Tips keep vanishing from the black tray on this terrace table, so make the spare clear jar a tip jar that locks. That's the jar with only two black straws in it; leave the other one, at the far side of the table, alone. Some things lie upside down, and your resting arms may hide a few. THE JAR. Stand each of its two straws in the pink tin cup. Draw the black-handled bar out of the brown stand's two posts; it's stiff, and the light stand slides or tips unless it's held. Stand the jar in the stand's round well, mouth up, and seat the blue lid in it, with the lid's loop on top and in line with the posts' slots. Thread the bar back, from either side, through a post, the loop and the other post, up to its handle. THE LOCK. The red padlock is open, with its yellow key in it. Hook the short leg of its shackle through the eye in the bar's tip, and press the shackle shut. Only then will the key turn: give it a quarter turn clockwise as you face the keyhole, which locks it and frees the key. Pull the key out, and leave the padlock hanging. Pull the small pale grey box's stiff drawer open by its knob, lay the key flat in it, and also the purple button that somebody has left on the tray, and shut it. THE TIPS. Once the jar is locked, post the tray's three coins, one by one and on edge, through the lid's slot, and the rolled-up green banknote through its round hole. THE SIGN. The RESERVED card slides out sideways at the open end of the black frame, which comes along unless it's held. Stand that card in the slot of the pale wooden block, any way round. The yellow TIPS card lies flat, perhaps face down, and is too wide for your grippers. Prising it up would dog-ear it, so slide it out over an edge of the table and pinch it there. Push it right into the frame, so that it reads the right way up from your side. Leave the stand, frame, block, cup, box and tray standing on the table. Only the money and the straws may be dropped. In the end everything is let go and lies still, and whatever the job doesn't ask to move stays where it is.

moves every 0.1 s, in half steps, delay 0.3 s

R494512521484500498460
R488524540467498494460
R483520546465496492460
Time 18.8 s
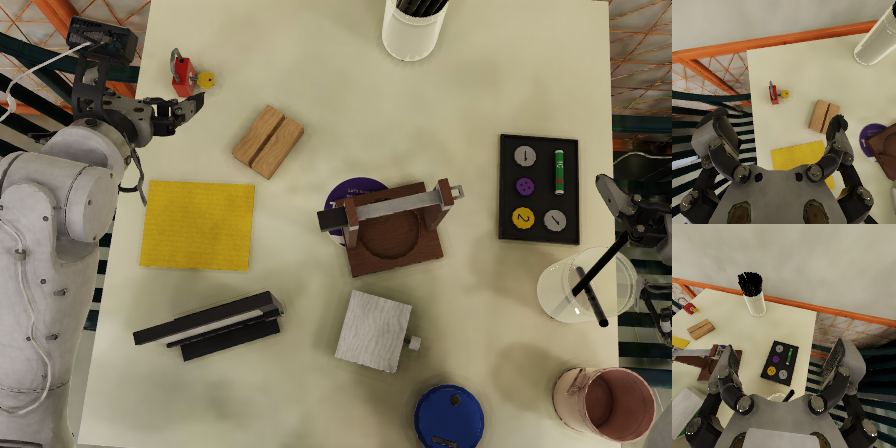C577 R582655310480529594598497521121e567681192 L436684344516559579598501480120e410674222

R485520544465498492460
R484522536465498490469e582452561
R483520530465498490483e585444557
R488528517462500488500
R487528514463502490500
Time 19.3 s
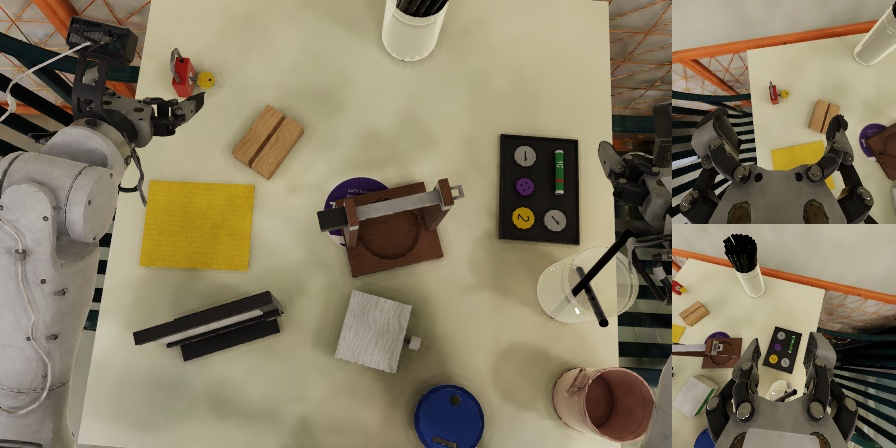C577 R579662318482555581598500522056e579675207 L436684344516559579598501480120e410674222

R488528503465504492500e594406533
R497534490462506488500
R503538477462506486500
R501538470462508488500
R506538461465510490500e549396523
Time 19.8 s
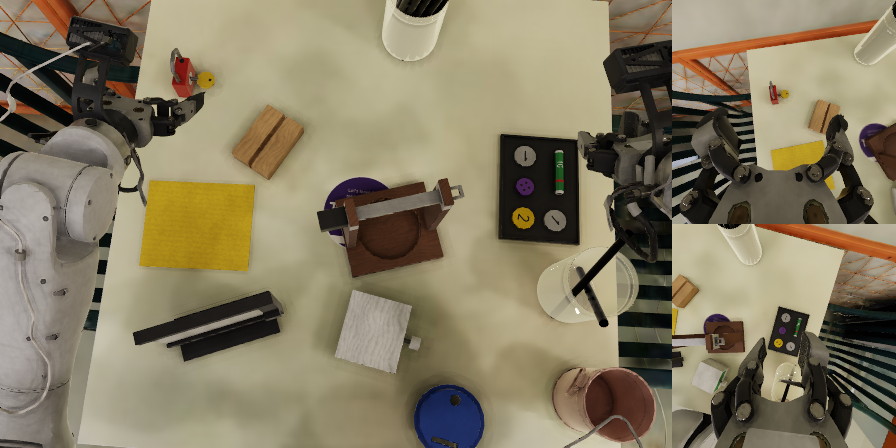C577 R574669321486578561598501521046e597660218 L436684344516559579598501480120e410674222

R509536455465510490500
R512532446464510488500
R507530443464512488500
R511522438466512486500
R513514436466512486500
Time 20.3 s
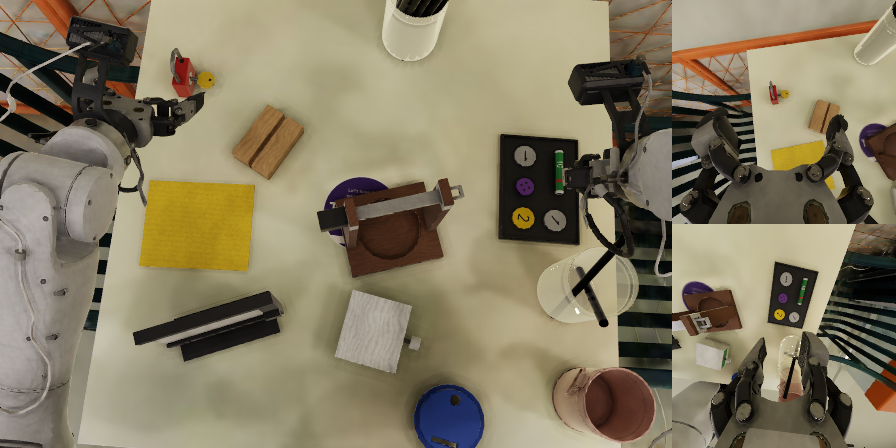C577 R573680310497596528599500512046e611634225 L436684344516559579598501480120e410674222

R517508434468512486500
R519502433468512484500
R512498462481506490500
R516494466485504490500
R514496450479508490500
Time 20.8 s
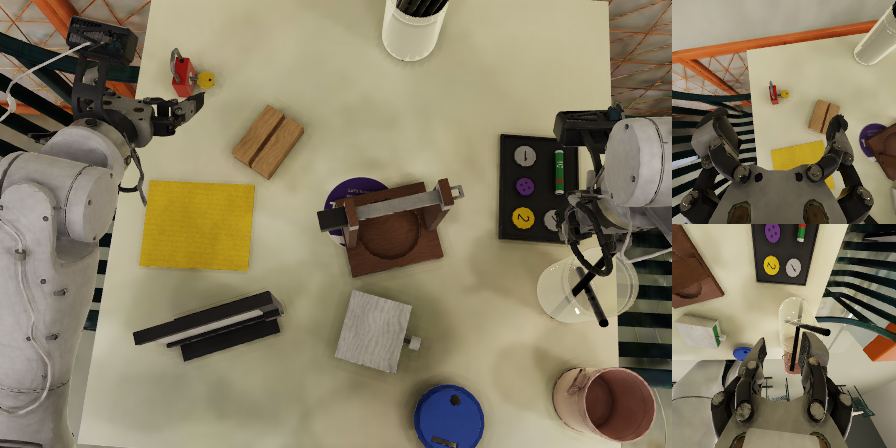C577 R574686292508600496600492502046e612614231 L436684344516559579598501480120e410674222

R514496450481506488500
R514494462485504490500
R508496467487504493500
R509496473489504495500
R505498477491502495500
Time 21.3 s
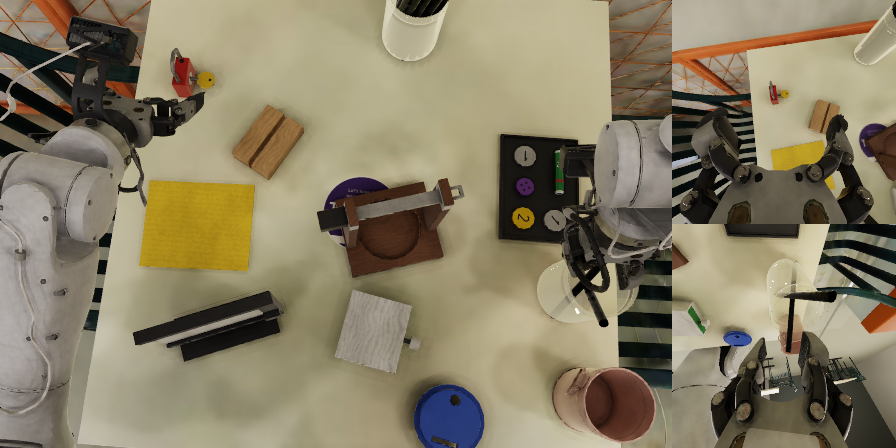C577 R577686281515596478599484499046e610601234 L436684344516559579598501480120e410674222

R504498483494502497500
R502498484494502497500
R504498485494502497500e489472505
R504498485494500497500e487470508
R507496487496500496500
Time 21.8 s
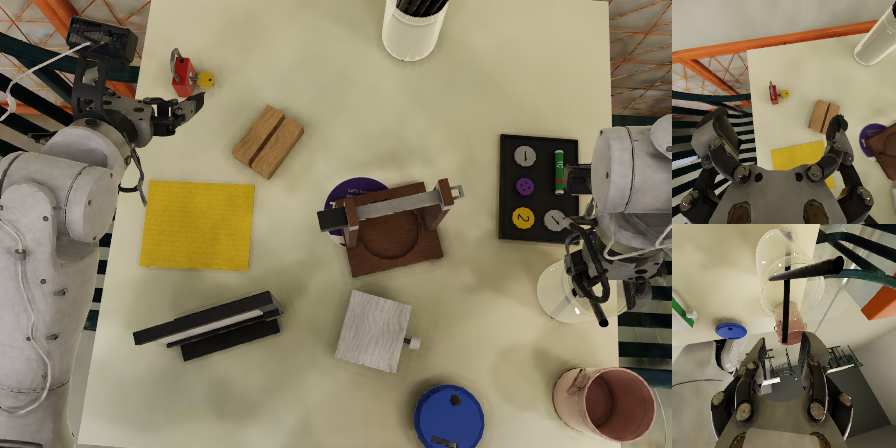C577 R579685275518594470598480497046e608596235 L436684344516559579598501480120e410674222

R503498492
R500500496
Re492484503
Re492484503
hold
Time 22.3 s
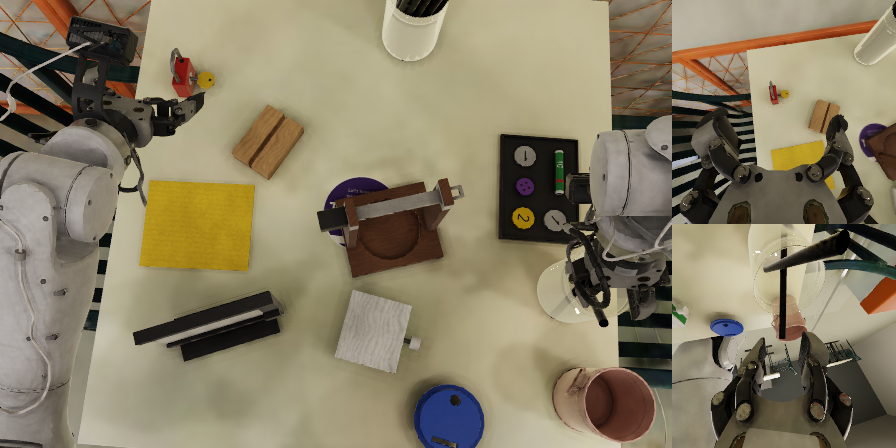C577 R579685272520592466598478497046e606592236 L436684344516559579598501480120e410674222

hold
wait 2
R505520491
R508542483500502498500
R511554473
R511554473498502496500e495506509
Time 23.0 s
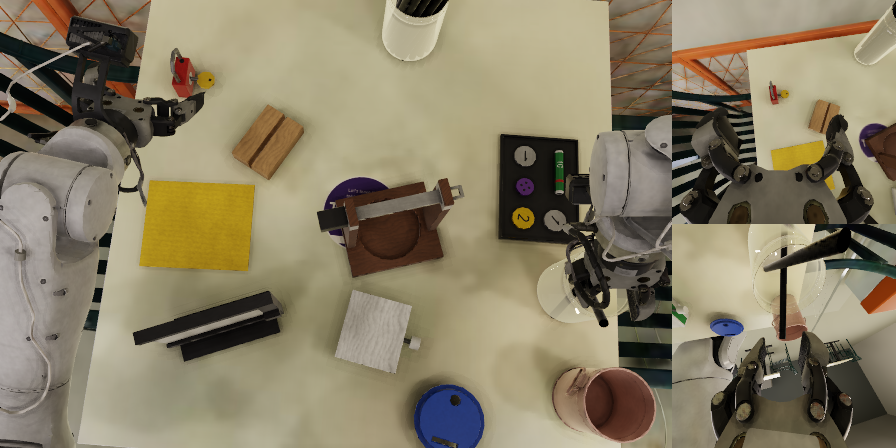C577 R579685272519592466598478497046e605590237 L436684344516559579598501480120e410674222

R506532483498502498494e491494509
R505508493498500498494
R502498502502500500488
R502500502502500500488
R502500500500500500488
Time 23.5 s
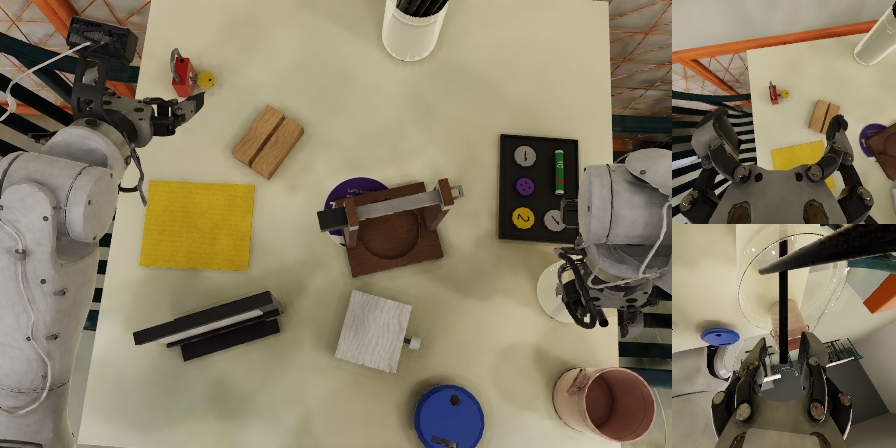C577 R581696267521591465597477496044e605593238 L436684344516559579598501480120e410674222

R502500500500502500488
R502500500500502498488
R502500500500502498488
R500502500500500500489
R500502500500500500491
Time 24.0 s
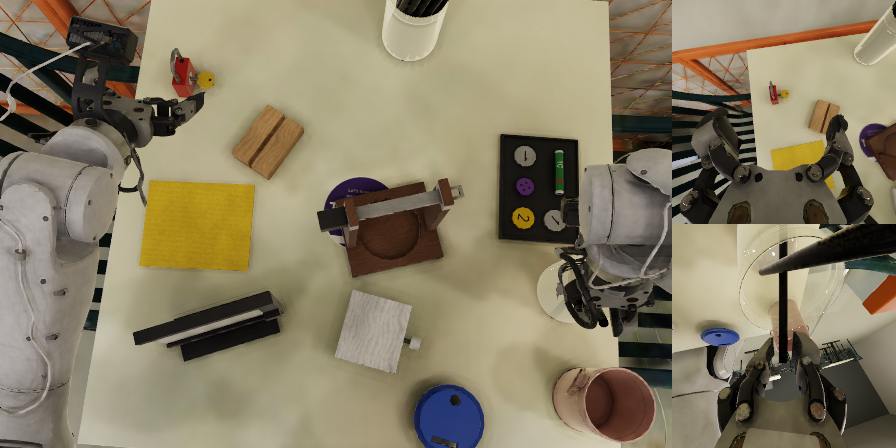C577 R581695268521592466597477496022e605592238 L436684344516559579598501480120e410674222

R500502500500500500494
R500500500500500500495
R500500500500500500495
R500500500500500500495
R494460485500500500504
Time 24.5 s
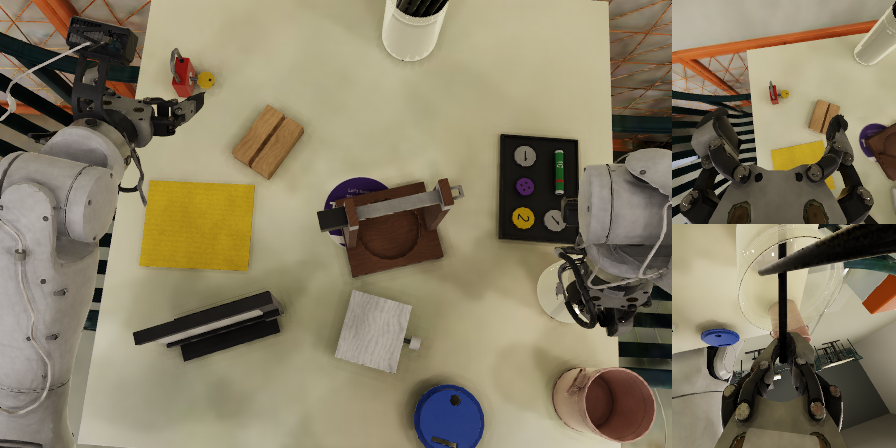C577 R581695268521592466597476496009e605592237 L436684344516559579598501480120e410674222

R488420469
R486402469
R486402469e500434450
R486400469e494430446
R488398469
R495408458498500502500
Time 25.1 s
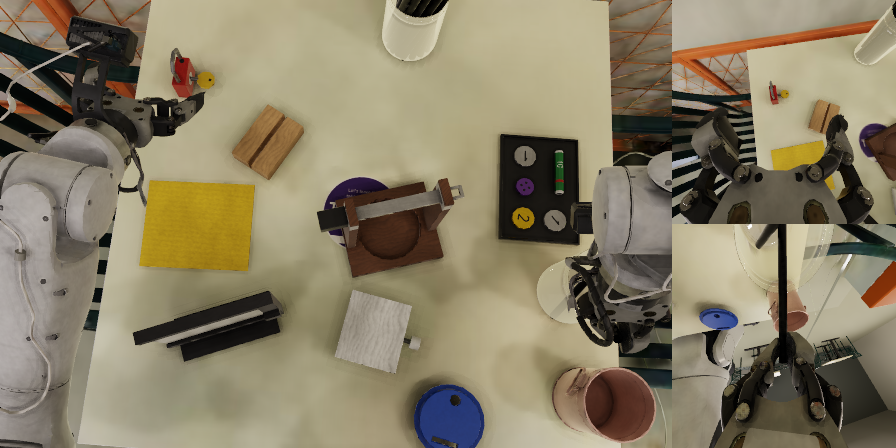C577 R579681261521591465597476496009e606584230 L436684344516559579598501480120e410674222

R500418448494500505500
R515448440490500503500
R525478437488500503500e482456446
R525492435487502506500
R517494458492502503500
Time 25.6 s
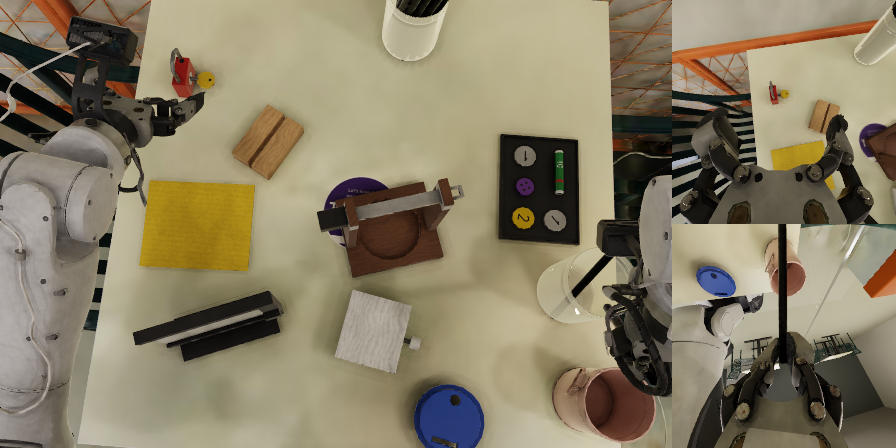C577 R577659250518590461598479498009e603568216 L436684344516559579598501480120e410674222

R512498464494500503500e483476476
R512500464493500505500e476472481
R514500466492502503500
R511500473
R507500477496500500500e473476493
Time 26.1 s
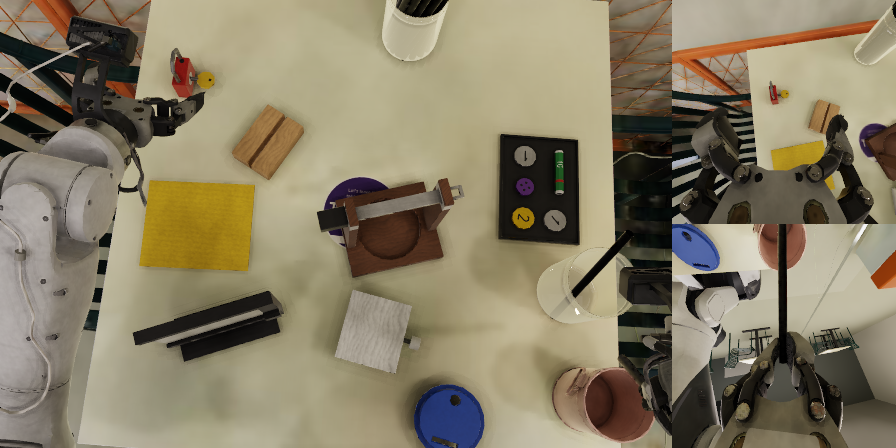C577 R581657238515588454599483500009e600562207 L436684344516559579598501480120e410674222

R504500483e464468502
R508498485496500498500
R506500485
R506500485496500502500e468478504
R504500485e459470507
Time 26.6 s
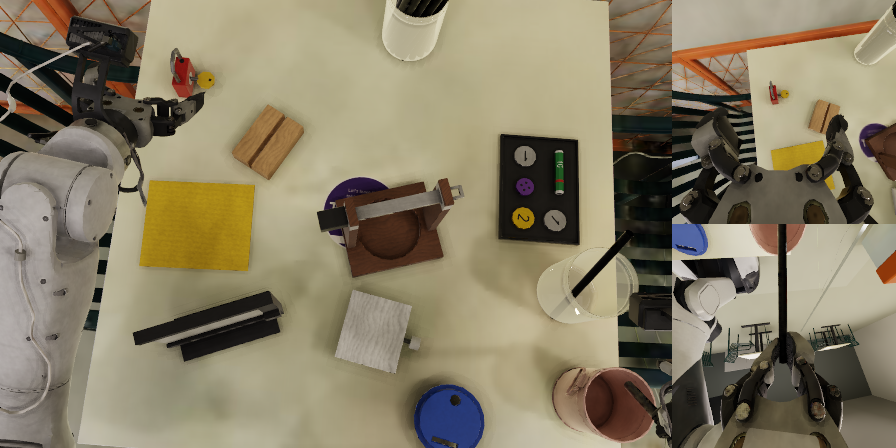C577 R583657232513586451599485500009e595556204 L436684344516559579598501480120e410674222

R507500489
R503500494
Re489494505
Re489494507
hold
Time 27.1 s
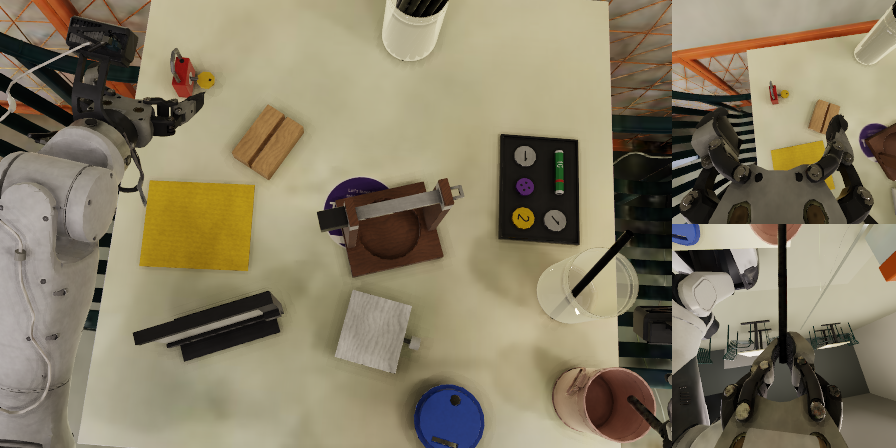C577 R584657228512585448599486501009e589552204 L436684344516559579598501480120e410674222

hold
hold
R498530504
R499558508
R498548504e498510555
R500540500e491508545
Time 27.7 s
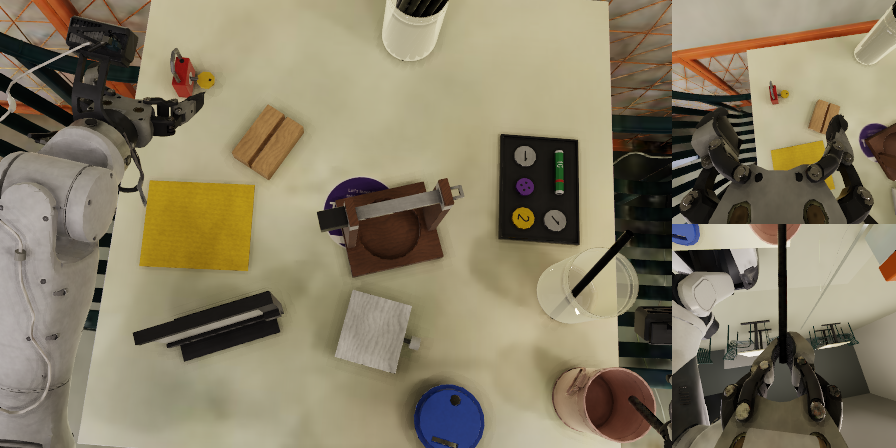C577 R584658229513585449599486500009e588551206 L436684344516559579598501480120e410674222

R504538500
R502536498
R500522500
R500518500
R500520502
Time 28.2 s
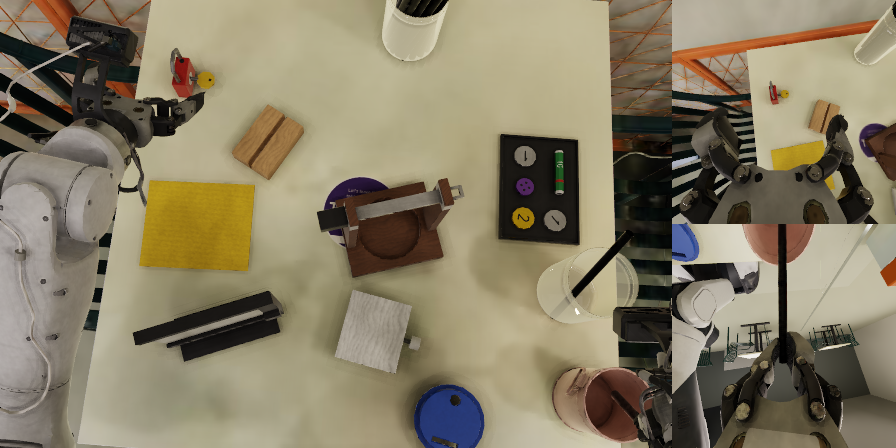C577 R584669229512585449599486501009e588554216 L436684344516559579598501480120e410674222

R498518502
R498516502
R500516502
R500516502
R500514504
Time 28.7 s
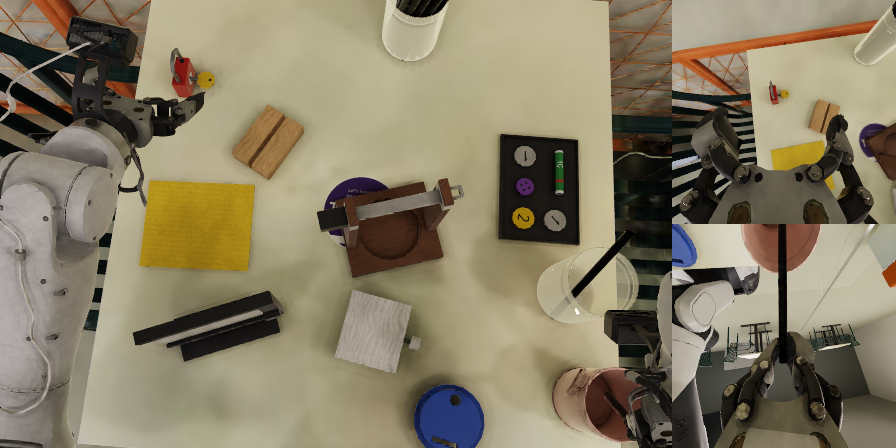C577 R584674229512585448599486501009e590557220 L436684344516559579598501480120e410674222

R500510504
R500506502
hold
hold
hold
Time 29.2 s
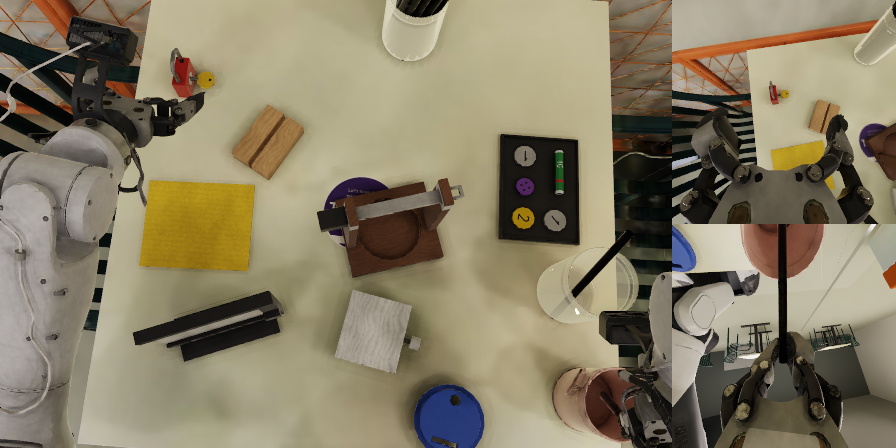C577 R584677229512585448599486501009e591558222 L436684344516559579598501480120e410674222

R500500502498500500528
R500500502498500500528
R500500502500500500519
hold
hold
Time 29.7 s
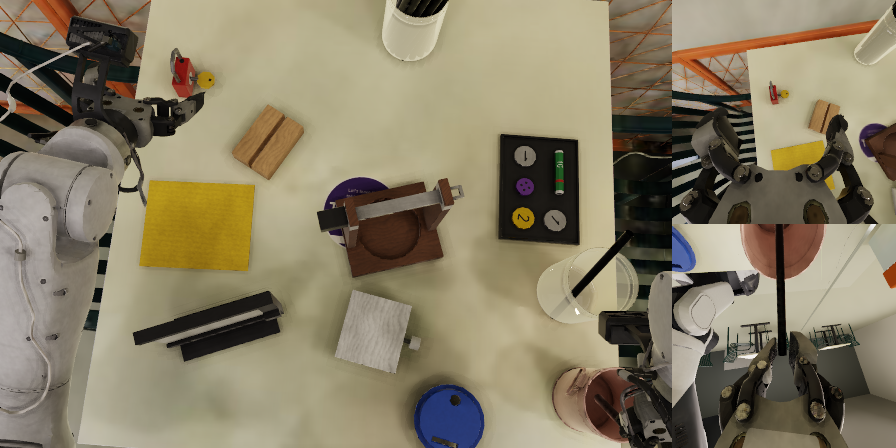C577 R584678229512584448599486501016e591559222 L436684344516559579598501480120e410674222

hold
hold
R496476517
R494454531
R499464559508508497500
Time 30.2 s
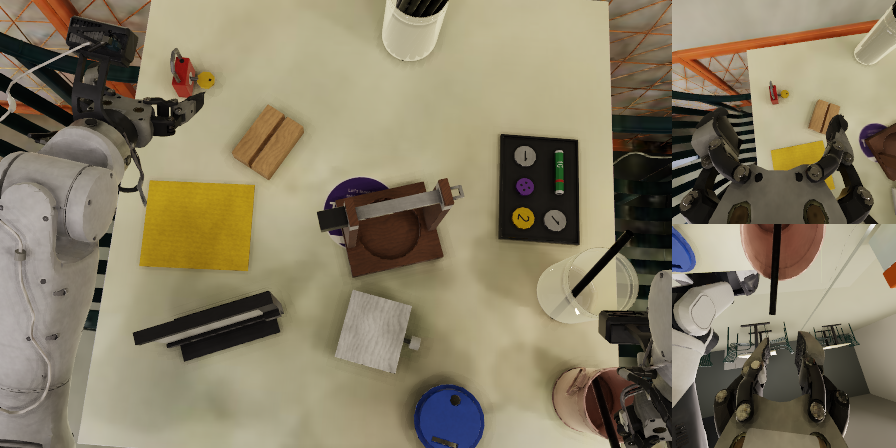C577 R584678229512584448599486501035e591559223 L436684344516559579598501480120e410674222

R501484574515518494500
R505502576515520494510
R506512574516520496510
R506516570516520496507
R508516570514518496500
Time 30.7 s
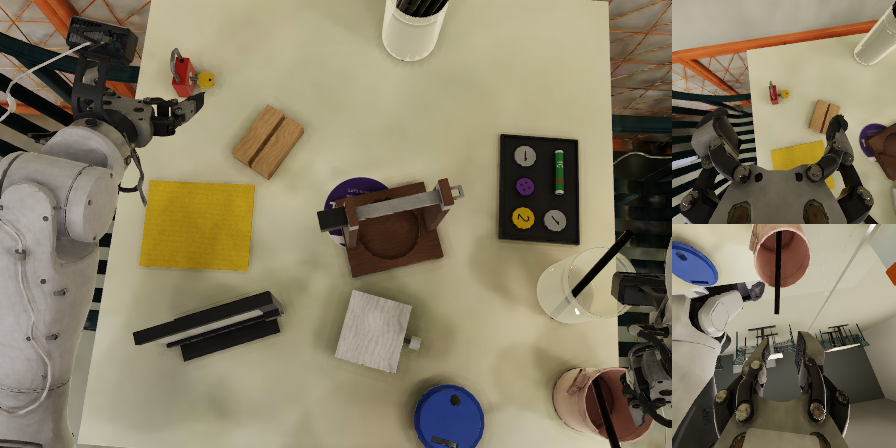C577 R583671240510587452598484492037e589557222 L436684344516559579598501480120e410674222

R508518572514518496500
R508520574514518496500
R508520572514518496500
R508520572514518496500
R508518570514516496500
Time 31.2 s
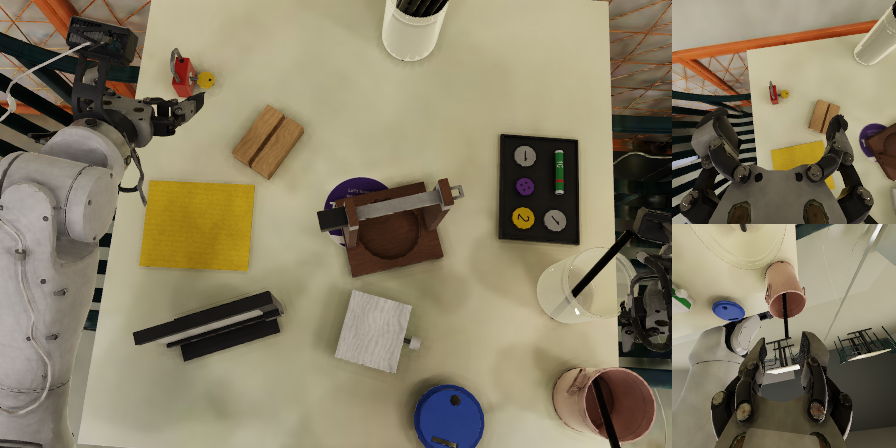C577 R585675259506593463595483473045e591562228 L436684344516559579598501480120e410674222

R508520572514516496500
R508520572514518496500e515534522
R510518565514516496500e516534520
R505512542508510499500
R504510532506508499500
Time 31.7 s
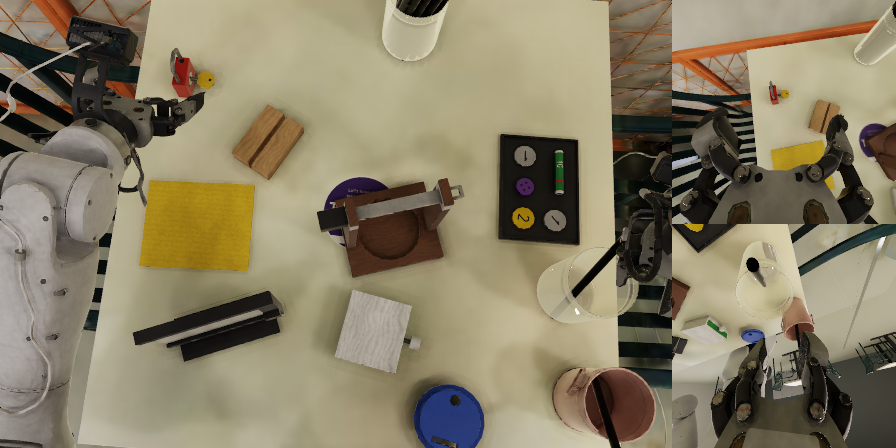C577 R587680277504596474589484456045e591567235 L436684344516559579598501480120e410674222

R504512534506508499500
R506510534506508499500
R505508526506506497500
R503506522504506498500
R502506516502504500500
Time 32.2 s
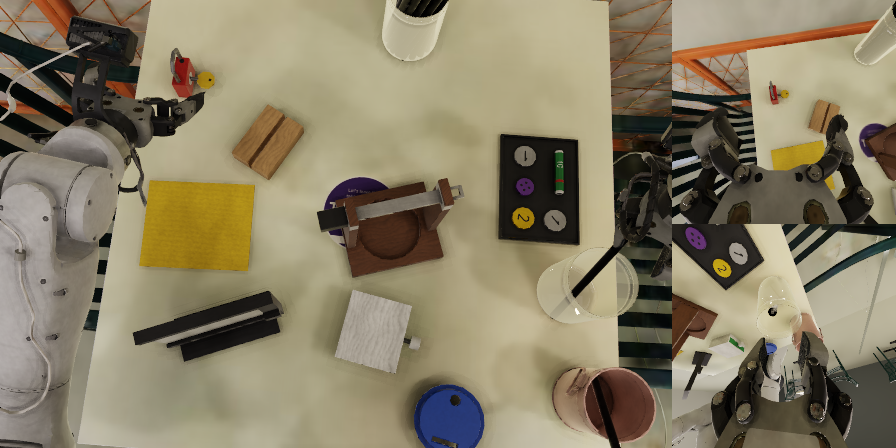C577 R589682287504598481584487448045e593572238 L436684344516559579598501480120e410674222

R504504516504504500500
R502504514
R502504514502504500500
R502506514502504500500
R501504510
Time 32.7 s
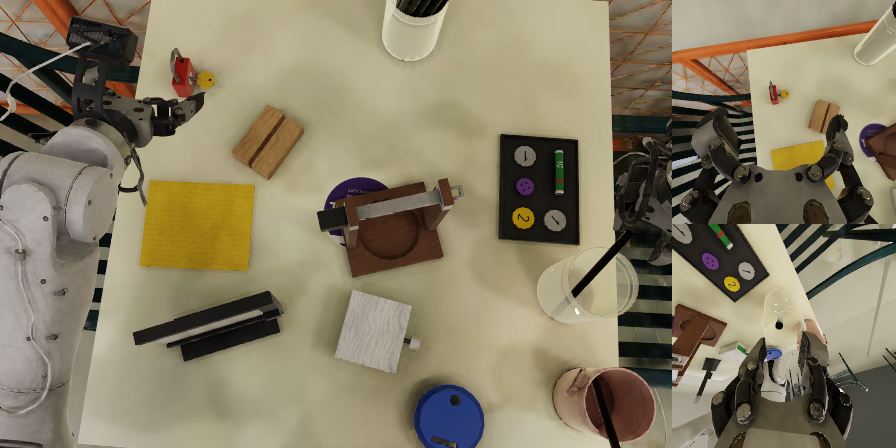C577 R590684293504599485582488443045e593575240 L436684344516559579598501480120e410674222

hold
hold
hold
R500522496
R499544492502500498500
